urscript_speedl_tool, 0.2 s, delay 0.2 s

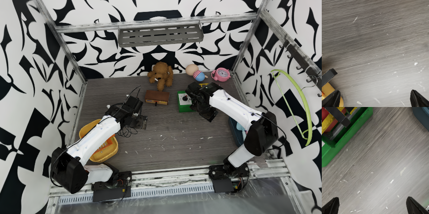R 213 766 469, 20 95 23, 74 1 -67, 82. L -145 769 421, 6 91 41, 99 0 -15, 85. Camera 940, -2 83 56, 100 2 0

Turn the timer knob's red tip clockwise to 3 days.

halt
